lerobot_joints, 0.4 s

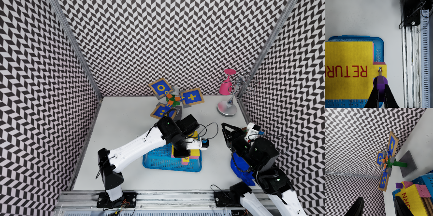R joints 20 30 45 -26 0 74, 236 -218 328, 92 34 -19, -7 -32 -95, 45. L joints -61 102 109 -79 12 31, 160 -48 238, -3 -37 -93, -100 6 1, 9. Camera -107 58 905, 63 1 -78, -1 -100 -1
{"right_j1.pos": 19.9, "right_j2.pos": 29.5, "right_j3.pos": 45.4, "right_j4.pos": -25.9, "right_j5.pos": -0.4, "right_j6.pos": 74.1, "right_grip.pos": 48, "left_j1.pos": -60.6, "left_j2.pos": 101.6, "left_j3.pos": 109.2, "left_j4.pos": -79.0, "left_j5.pos": 11.6, "left_j6.pos": 30.6, "left_grip.pos": 10}

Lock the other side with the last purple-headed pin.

{"right_j1.pos": 19.9, "right_j2.pos": 29.5, "right_j3.pos": 45.4, "right_j4.pos": -25.9, "right_j5.pos": -0.4, "right_j6.pos": 74.1, "right_grip.pos": 49, "left_j1.pos": -60.7, "left_j2.pos": 100.3, "left_j3.pos": 104.8, "left_j4.pos": -75.1, "left_j5.pos": 11.7, "left_j6.pos": 30.7, "left_grip.pos": 0}
